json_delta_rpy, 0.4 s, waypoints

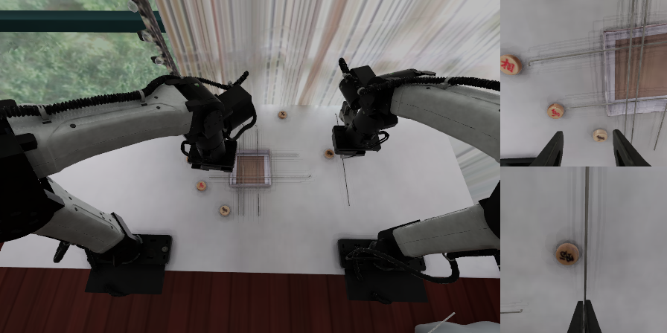R 249 -237 61, -1 -1 -100, -1 -100 1, 2. L 195 97 81, -1 1 -100, -9 -100 -1, 47. Camera -38 2 614, 41 2 -91, 2 -100 -1

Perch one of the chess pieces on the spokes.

{"right": {"position": {"x": -15.1, "y": 138.0, "z": 17.0}, "rotation": {"roll": 0.8, "pitch": -0.4, "yaw": 0.6}, "grip": 0.00}, "left": {"position": {"x": -25.6, "y": 53.4, "z": -33.5}, "rotation": {"roll": -0.7, "pitch": -0.4, "yaw": -8.5}, "grip": 0.51}}
